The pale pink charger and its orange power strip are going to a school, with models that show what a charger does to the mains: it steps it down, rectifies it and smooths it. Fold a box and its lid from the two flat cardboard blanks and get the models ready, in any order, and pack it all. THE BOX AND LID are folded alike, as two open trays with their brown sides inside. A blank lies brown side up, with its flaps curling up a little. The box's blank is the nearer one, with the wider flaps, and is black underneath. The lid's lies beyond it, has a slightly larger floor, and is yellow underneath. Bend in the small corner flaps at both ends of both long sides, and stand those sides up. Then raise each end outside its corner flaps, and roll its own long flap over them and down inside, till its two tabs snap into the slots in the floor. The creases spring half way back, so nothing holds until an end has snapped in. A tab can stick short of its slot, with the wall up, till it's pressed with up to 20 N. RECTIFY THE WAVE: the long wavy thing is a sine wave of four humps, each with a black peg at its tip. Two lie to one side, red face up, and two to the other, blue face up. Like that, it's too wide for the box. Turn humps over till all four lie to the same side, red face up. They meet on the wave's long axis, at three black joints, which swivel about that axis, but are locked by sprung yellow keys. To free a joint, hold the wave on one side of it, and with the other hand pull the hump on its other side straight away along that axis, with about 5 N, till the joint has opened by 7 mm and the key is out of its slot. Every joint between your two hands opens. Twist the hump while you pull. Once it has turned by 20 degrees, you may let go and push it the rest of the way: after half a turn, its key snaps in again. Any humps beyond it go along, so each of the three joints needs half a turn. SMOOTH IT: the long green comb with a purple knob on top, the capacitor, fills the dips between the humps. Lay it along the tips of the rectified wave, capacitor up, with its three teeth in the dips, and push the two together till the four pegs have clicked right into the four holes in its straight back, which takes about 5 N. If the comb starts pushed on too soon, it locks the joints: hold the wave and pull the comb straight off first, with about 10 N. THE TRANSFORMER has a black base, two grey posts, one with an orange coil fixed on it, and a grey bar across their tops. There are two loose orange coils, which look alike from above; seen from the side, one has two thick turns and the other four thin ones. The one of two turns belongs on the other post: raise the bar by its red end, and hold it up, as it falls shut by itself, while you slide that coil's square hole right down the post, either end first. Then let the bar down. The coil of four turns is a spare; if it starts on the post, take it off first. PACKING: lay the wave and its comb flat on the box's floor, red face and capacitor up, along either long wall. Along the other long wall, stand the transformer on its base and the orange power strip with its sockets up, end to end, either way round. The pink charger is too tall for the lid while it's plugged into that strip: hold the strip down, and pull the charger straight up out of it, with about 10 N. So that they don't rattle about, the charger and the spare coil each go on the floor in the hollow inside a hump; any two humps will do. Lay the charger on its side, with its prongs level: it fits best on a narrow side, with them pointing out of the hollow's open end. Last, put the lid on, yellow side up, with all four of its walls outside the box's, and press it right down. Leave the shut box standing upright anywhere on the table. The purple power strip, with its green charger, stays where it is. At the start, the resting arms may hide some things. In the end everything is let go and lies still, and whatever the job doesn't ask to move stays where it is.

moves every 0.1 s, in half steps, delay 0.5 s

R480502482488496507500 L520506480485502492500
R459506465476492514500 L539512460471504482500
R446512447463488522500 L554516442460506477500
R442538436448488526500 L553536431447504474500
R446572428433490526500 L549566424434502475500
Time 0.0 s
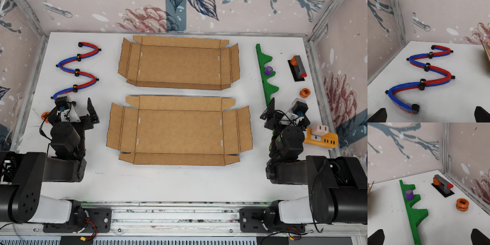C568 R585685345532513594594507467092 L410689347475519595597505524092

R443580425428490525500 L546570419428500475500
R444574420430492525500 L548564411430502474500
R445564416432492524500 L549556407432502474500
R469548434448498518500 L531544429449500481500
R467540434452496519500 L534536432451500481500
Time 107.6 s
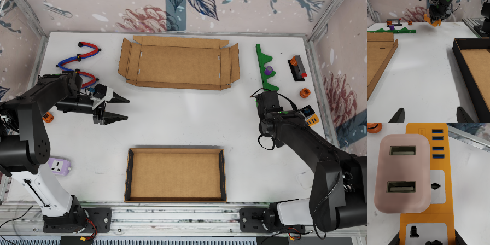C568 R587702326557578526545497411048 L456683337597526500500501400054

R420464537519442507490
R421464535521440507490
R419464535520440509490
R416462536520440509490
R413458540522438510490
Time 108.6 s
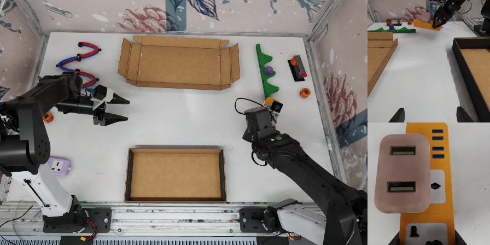C568 R566701327528579555591497459048 L457684337597526500500501400054

R403452541524434512490
R400448544526434513490
R400448544526434513490
R399442546525432515490
R400436551527432515490
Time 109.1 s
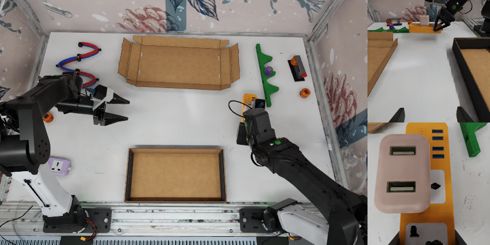C568 R555700329507579561600498491048 L457684337597526500500500400054

R399430555529434516490
R400430553530434518490
R403434549529434518490
R404438544527432517490
R405438540525432517490
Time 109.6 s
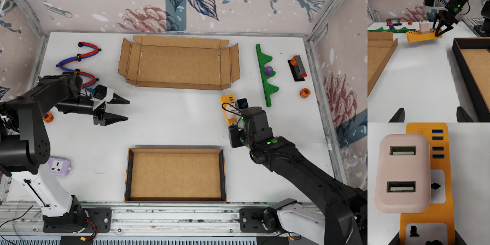C568 R545702330486580558597498526048 L457684337597526500500500400054

R406438536524432519490
R407442532522432518490
R409446526520432518490
R410450520518432517490
R409450516516432519490
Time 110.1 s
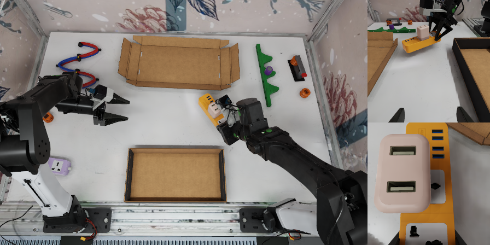C568 R533702333467580550582499557048 L457684337597526500500500400054

R408450512514430518490
R409452510512432519490
R410454504512432519490
R409456499509432521490 L518510509504498499500
R412458498507432520490 L539520518507496498500
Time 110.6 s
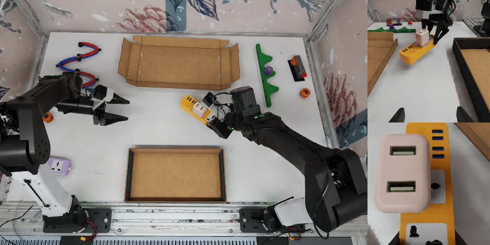C568 R522701337450579535556498583048 L457684337597526500500500400054

R418460499507438522490 L555528520511498499500
R422464499509444523490 L557522527515498500500
R431474497506454524490 L553520534518496501500
R436480498506462524490 L551520534518494501500
R450494495505474522490 L550524531514494502500
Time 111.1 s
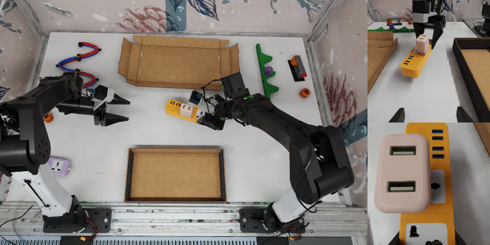C568 R513701340443580518528499596048 L458685336597525500500499400054

R460498494503482519490 L544522530512494501500
R467496493504486517490 L536520530512492503500
R470498494502490515490 L527522525507492504500
R473500491500492515490 L519524521505494505500
R475500494501492513490 L515524520505494505500
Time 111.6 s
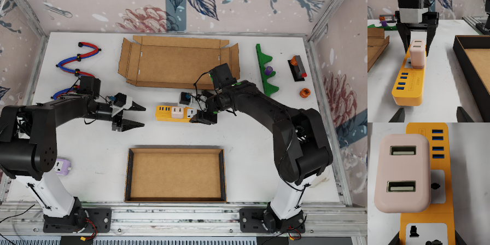C568 R506704341440580504505499600048 L470693335597525498498499400054

R477498494501494513490 L512524518503494505500
R478494498503494511490 L511524515503494505500
R481498495501494511490 L511524513503496505500
R483502494500496508490 L511524513503496505500
R485506492499496506490 L509522513503496505500
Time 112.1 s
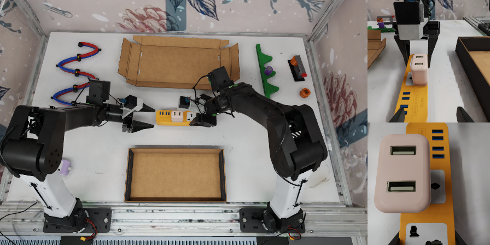C568 R507709340441581501502500600048 L476696335597524498498500400054

R485506492499496506490 L505520514503494505500
R486506490499496506490 L502518515505494505500
R486506490497496505490 L500518515505494505500
R486504490497496505490 L500516515505494505500
R486504488497496505490 L500518515505494505500
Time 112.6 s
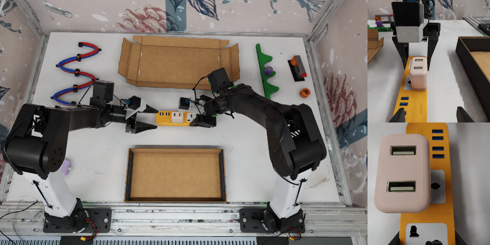C568 R507710340441580502502499600048 L479697335597524497497498400054

R486504488497496505490 L500516515505496505500
R486504488497496505490 L500516515505496505500
R486504488497496505490 L500516515505496505500
R486504488497496505490 L500516515505496505500
R488504489497496505490 L500516515505496505500
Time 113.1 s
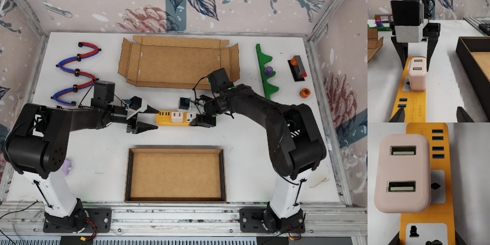C568 R506711341440580502502499600048 L479698335597524497498498400054

R488502489495496505490 L500516515505496505500
R492502490 L500516515505496505500
R494500492 L500516515505496505500
R496498493 L500512515505496503500
R496498493 L501504513508496502500
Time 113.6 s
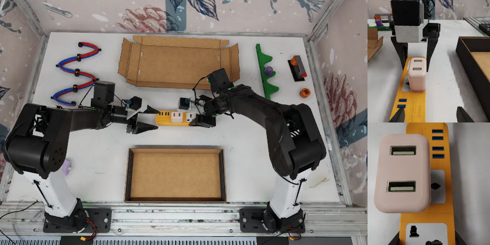C568 R506711341440580502501498600048 L479698334597524497498498400054

R496498493 L501498511508498502500
R496498493 L500496508
R496498493 L501496504
R496498493 L501496504
R496498493 L501496504
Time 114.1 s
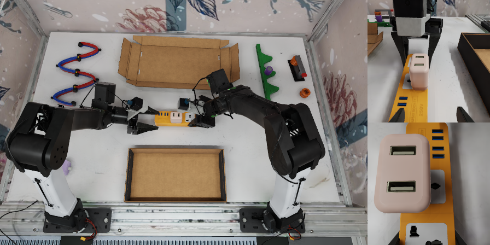C568 R505711341439579501501499600048 L479700335597526498499497400054

R495498495 L501494504
R497498495 L501494504
R497498495 L501494504
R497498495 L501494504
R497498495 L501494504
R497498495 L501494504
R497498495 L501494504
R497498495 L501494504
R497498495 L499494504
R499498496 L499494504
L500496502
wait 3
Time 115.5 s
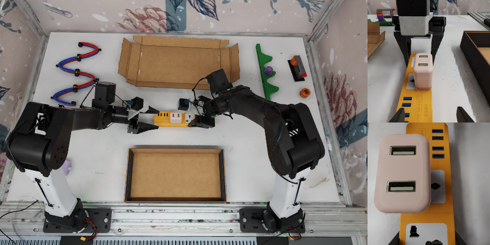C568 R505711340438579501500499600048 L479700336596527500500499400054

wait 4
L519504507500498500500
L536510511502496500500
L536512511
L537516509
L530518510496496499500
L531518508
L523516506
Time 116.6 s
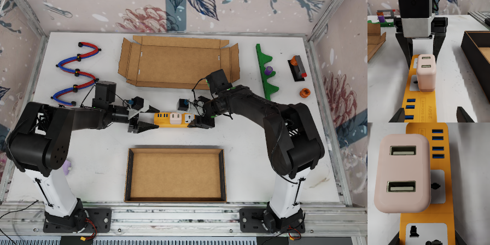C568 R505711339438579500500500600048 L481700336596527500500501400054

L519512507
L517510506
L519512505
L520514503
L520514503498500500500
